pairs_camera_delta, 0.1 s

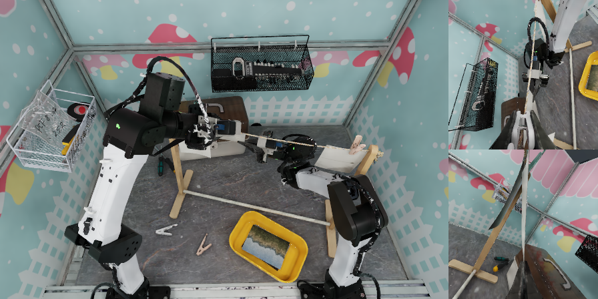R 54 -24 805, -97 -23 -6, 22 -97 10, 1. L 3 -51 620, 79 1 62, -5 100 5, 18. Camera 930, 0 -61 -79

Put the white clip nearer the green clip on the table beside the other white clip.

R: position x=+1 y=+5 z=+8 rotation rx=+0.3 ry=+0.0 rz=+0.4 grip=-1 | L: position x=-4 y=+4 z=-15 rotation rx=+0.0 ry=+2.6 rz=+0.5 grip=-6
